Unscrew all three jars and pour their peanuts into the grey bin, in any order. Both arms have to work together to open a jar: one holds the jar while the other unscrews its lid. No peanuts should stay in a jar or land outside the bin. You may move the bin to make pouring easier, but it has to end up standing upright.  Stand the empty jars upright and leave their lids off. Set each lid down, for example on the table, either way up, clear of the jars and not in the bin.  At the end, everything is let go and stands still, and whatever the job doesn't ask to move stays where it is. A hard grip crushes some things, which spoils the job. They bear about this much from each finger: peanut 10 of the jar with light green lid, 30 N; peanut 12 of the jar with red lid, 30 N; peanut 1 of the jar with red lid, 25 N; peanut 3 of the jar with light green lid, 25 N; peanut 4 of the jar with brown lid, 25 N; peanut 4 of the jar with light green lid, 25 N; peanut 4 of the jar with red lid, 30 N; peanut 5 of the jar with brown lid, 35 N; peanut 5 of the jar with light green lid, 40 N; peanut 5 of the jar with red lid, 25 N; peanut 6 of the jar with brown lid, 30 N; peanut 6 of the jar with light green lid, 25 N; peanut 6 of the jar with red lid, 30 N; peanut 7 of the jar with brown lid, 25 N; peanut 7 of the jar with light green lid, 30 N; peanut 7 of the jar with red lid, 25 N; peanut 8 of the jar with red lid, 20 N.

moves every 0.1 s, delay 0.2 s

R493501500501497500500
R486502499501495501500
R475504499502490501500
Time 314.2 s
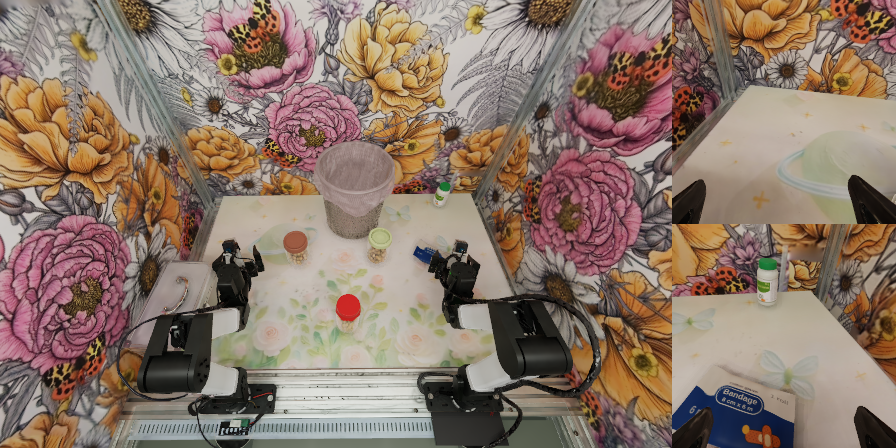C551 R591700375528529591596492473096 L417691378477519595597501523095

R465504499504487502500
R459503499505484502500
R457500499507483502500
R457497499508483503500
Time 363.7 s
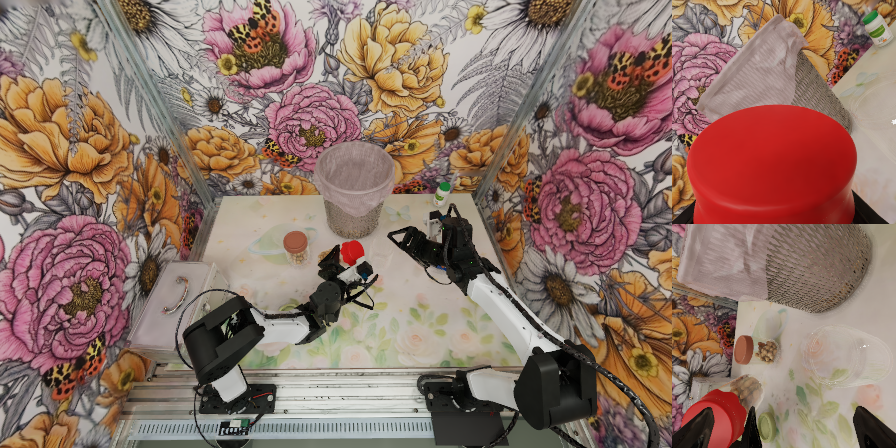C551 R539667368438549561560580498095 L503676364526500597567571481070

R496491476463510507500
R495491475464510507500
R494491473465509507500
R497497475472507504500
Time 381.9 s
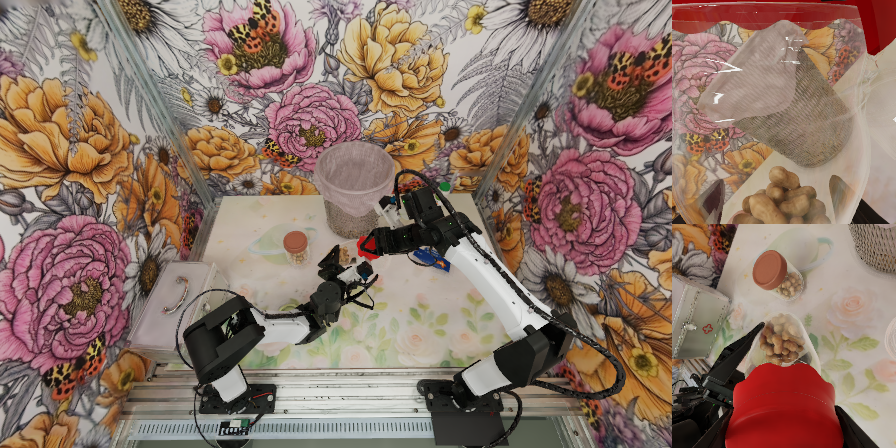C551 R519657356434571526574553542065 L502676364525501597567572482071

R510493492500495498490 L504499498
R507497491498496499490 L504499498
R505498491497496499490 L504498498
R504498492498497500490 L504498498
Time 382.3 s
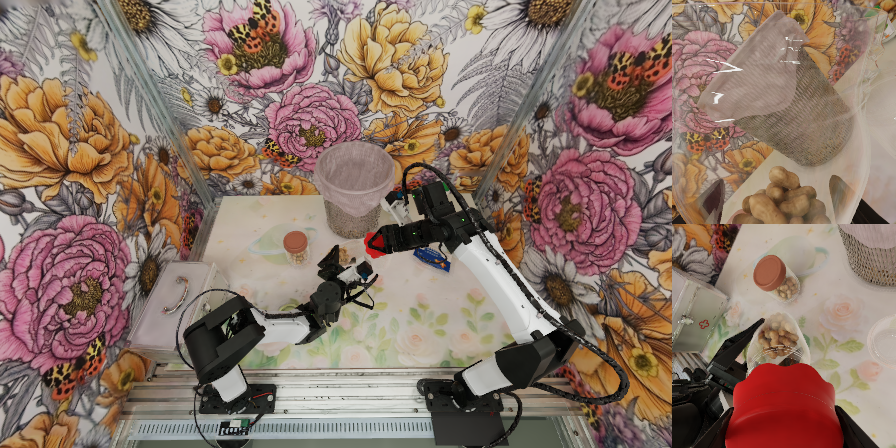C551 R523653355435571527574549546065 L502677365525501597567572482071

R504496493498497500490 L504498498501503499490
R505497493498497500490 L504498498501503499490
R504498494498497500490 L504498498501503499490
R501500495498497500490 L504498498
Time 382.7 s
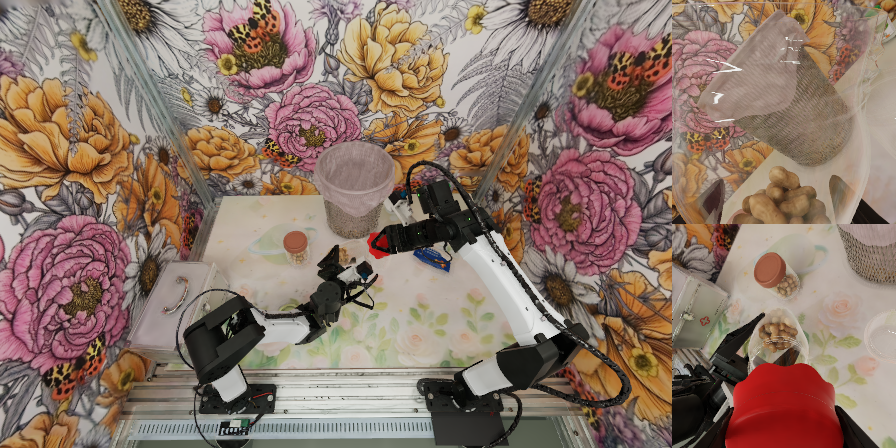C551 R525651354435571527574549546065 L502677365525501597567572482071

R499502495497497500490 L504498498
R498502496498497500490 L503498498
R498503497498498500490 L503498499
R498504497498498500490 L503498499
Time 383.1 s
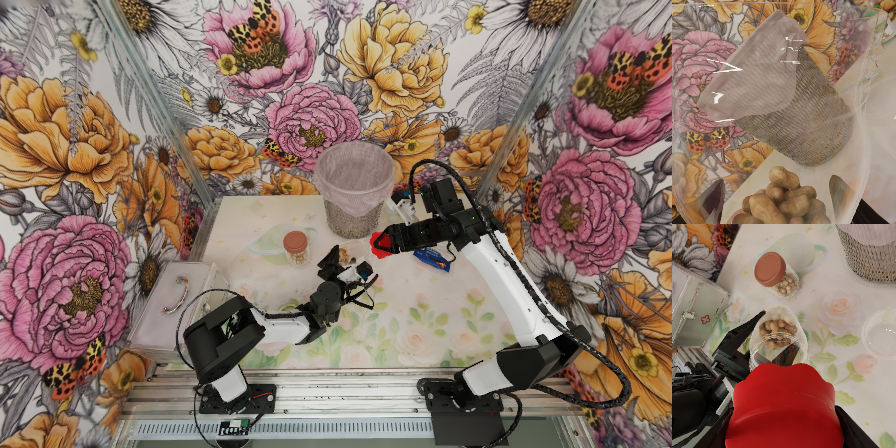C551 R525650354435572527574549546065 L502677364525501597567572482071

R498504497498498500490 L502497499
R498504497498498500490 L502498499
R498504497498498500490 L502498499
R498504497498498500490 L502498499
R498504497498498500490 L502498499
R498504498 L502498499
R499503499 L502498500
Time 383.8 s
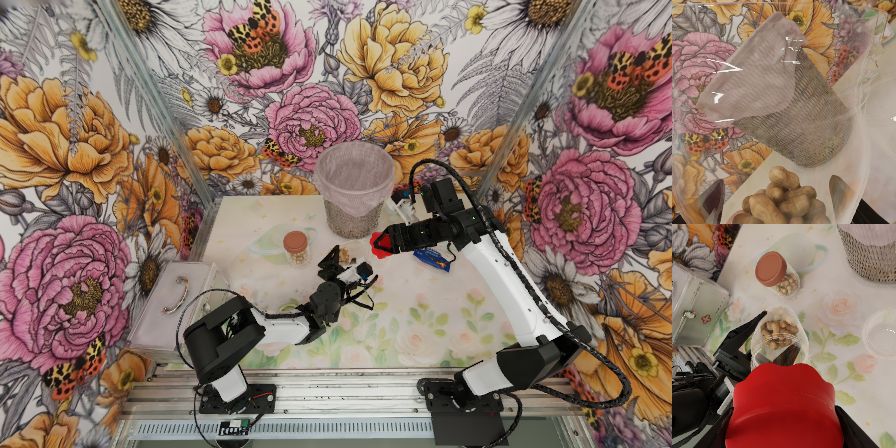C551 R525650353435572526573550547065 L502677364526500597567572482071

R499503499
R499503500
R499503501
R499503501
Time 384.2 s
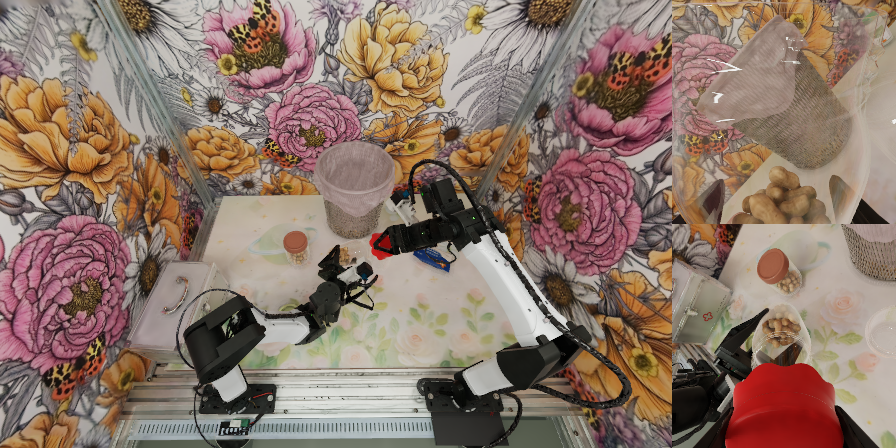C551 R525650353435572525573550547065 L503676364527500596567572481071

R499503501
R499503501
R499503501
R499503501
R499503501
R500503501
R500503501
R500502501
R500502501
R507501500498503499490 L495496504501501500490
R514500500498506498490 L489494509501502500490
R526505499496510495490 L481487516503504500490
R536510498495513492490 L476481519505505500490
R540518495494514489490 L478470519507507499490
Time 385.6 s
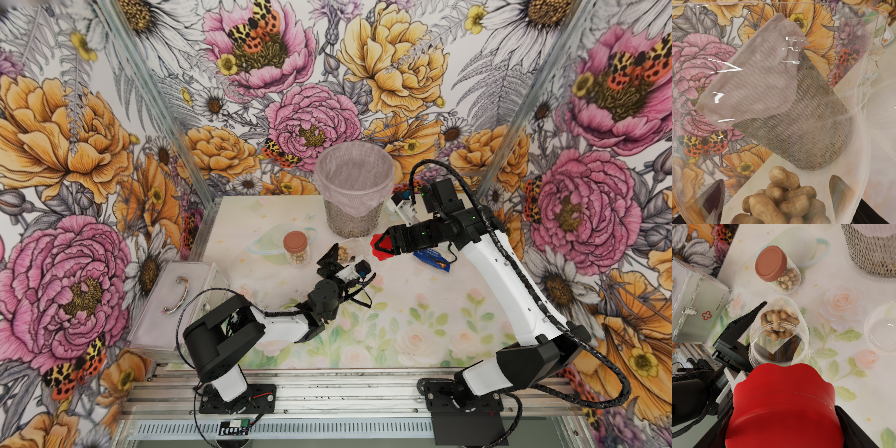C551 R527651353436573525574550544065 L500677368527500596567572481071

R539525491493514487490 L483461518509509498490
R534531489492512486490 L490456516510510498490
R532535489492511485490 L495452516510511498490
R529537489492510485490 L500447517511510498490
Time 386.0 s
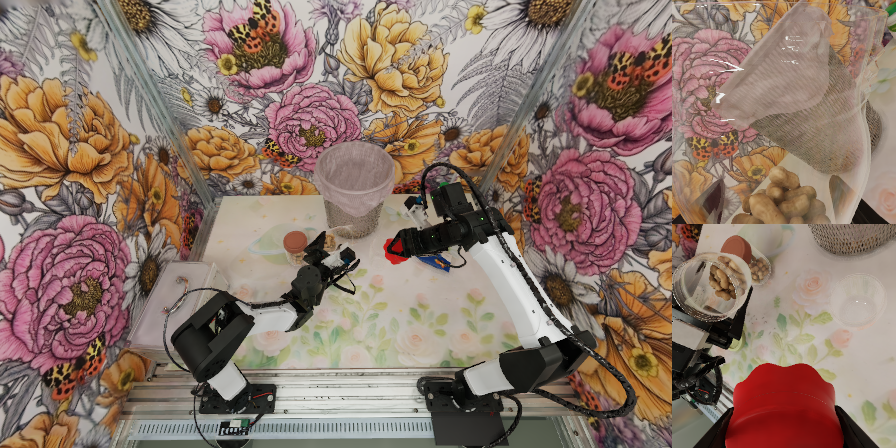C551 R537658351447581525583545532065 L491671376530496595566573482071

R527537489493510486490 L501445516511510499490
R525537489494509486490 L502447515510509500490
R524536490495509486490 L501449514509509501490
R521535493496508487490 L501449513508508501490
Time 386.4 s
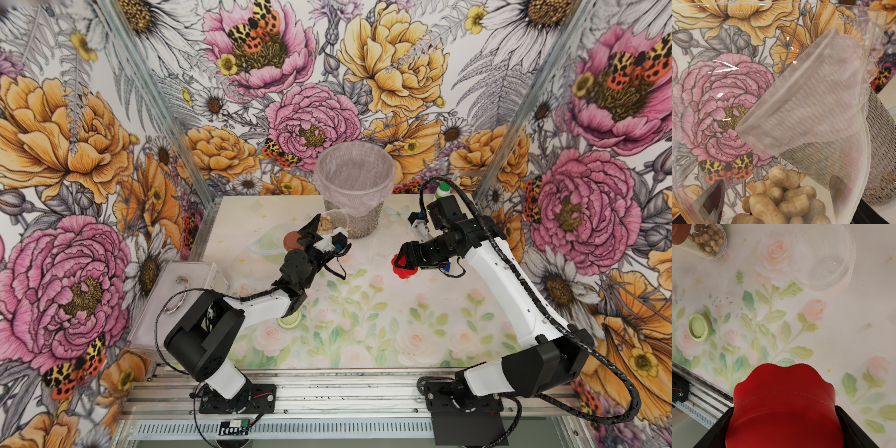C551 R544673346461591517591535521065 L489657385537485592567573484071

R520535494497508487490 L500449512508508501490
R518535494497508487490 L500449511508507501490
R517535493497507487490 L500450512508507501490
R516535494497507487490 L500453515508506502490
